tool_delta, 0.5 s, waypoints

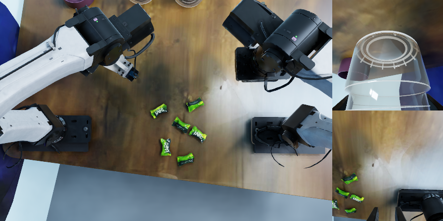R 178 702 126, 0 100 -1, 100 0 2, 21. L -193 738 201, -40 86 32, -60 2 -80, 82. Camera 864, -1 100 6, 100 1 0

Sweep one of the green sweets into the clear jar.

R500500500500500500499 L640557421515510540489
